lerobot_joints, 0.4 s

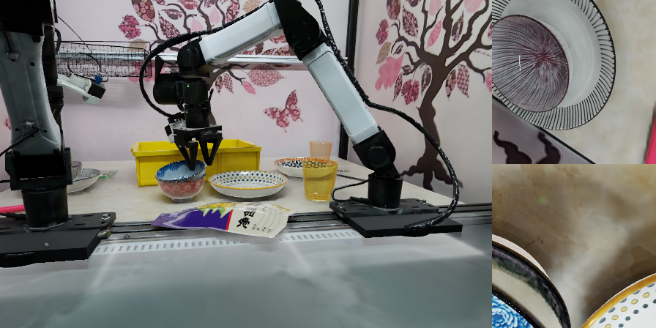R joints 61 123 103 -68 4 20, 219 51 81, 7 -3 -100, 64 -77 7, 52. L joints 18 54 54 -66 -1 88, 196 375 188, 40 16 -90, -84 -33 -43, 43. Camera -530 57 216, 97 -16 -18, -16 -99 0
{"right_j1.pos": 60.7, "right_j2.pos": 123.4, "right_j3.pos": 102.7, "right_j4.pos": -68.3, "right_j5.pos": 4.2, "right_j6.pos": 20.2, "right_grip.pos": 56, "left_j1.pos": 17.9, "left_j2.pos": 53.6, "left_j3.pos": 54.4, "left_j4.pos": -65.7, "left_j5.pos": -1.0, "left_j6.pos": 87.6, "left_grip.pos": 47}

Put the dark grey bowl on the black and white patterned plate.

{"right_j1.pos": 60.7, "right_j2.pos": 123.1, "right_j3.pos": 102.2, "right_j4.pos": -68.1, "right_j5.pos": 4.8, "right_j6.pos": 20.2, "right_grip.pos": 57, "left_j1.pos": 17.7, "left_j2.pos": 53.1, "left_j3.pos": 54.9, "left_j4.pos": -67.3, "left_j5.pos": -1.0, "left_j6.pos": 87.8, "left_grip.pos": 48}
